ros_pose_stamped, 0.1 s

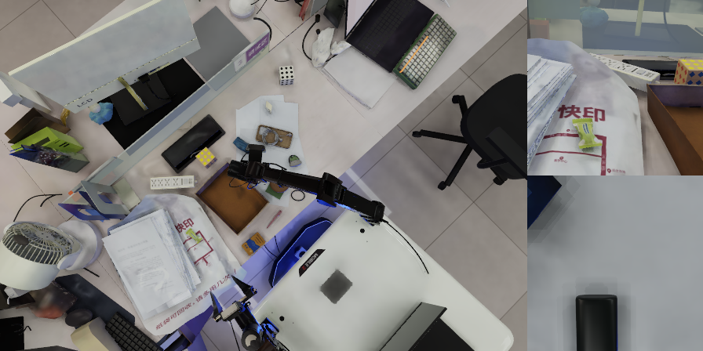R 466 -121 24, 20 -24 -95, -79 -61 -2, 41. L 241 264 171, 98 -18 -5, -18 -98 6, 88. Camera 307 0 1279, 9 -10 -99, -73 -69 0
right_pose: {position: {x: 0.4657, y: -0.1212, z: 0.0239}, orientation: {x: 0.886, y: -0.436, z: 0.144, w: 0.062}}
right_gripper: {position: 0.0415}
left_pose: {position: {x: 0.2412, y: 0.2643, z: 0.1711}, orientation: {x: 0.724, y: -0.045, z: 0.684, w: 0.083}}
left_gripper: {position: 0.0878}

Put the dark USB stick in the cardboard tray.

right_pose: {position: {x: 0.4674, y: -0.1214, z: 0.0153}, orientation: {x: 0.889, y: -0.433, z: 0.139, w: 0.058}}
right_gripper: {position: 0.0411}
left_pose: {position: {x: 0.2412, y: 0.2644, z: 0.1712}, orientation: {x: 0.724, y: -0.045, z: 0.684, w: 0.083}}
